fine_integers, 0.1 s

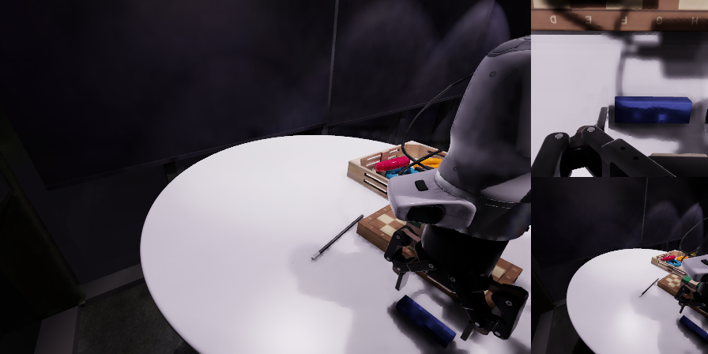R 356 255 29, -1 0 -100, -99 -10 1, 88. Camera 257 557 387, 78 -38 -49, -46 -89 -4
35552,25544,2900,23274,-21040,-180,8769

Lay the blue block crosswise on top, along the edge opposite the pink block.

35441,25941,1966,23240,-21033,-25,8762
